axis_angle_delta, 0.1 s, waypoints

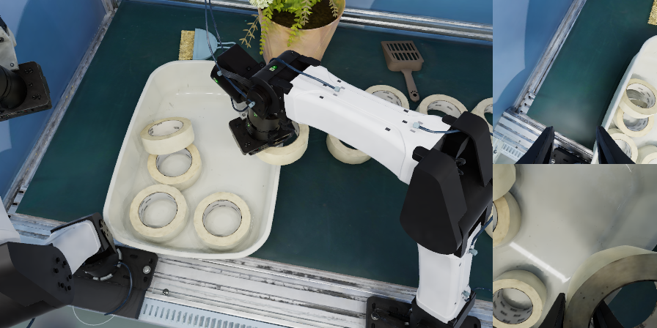R 261 51 132, 22 12 -97, 61 -79 4, 23. L 189 420 262, 43 23 -87, 49 -87 1, 42. Camera -117 -1 746, 47 9 -88, 19 -98 0

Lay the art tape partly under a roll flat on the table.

right position: 0.4 -3.2 2.3; rotation: 0.88 -0.37 0.28 4.9; gripper: 0.0
left position: 0.0 -0.1 0.0; rotation: 0.16 -0.74 0.66 0.2; gripper: 4.2
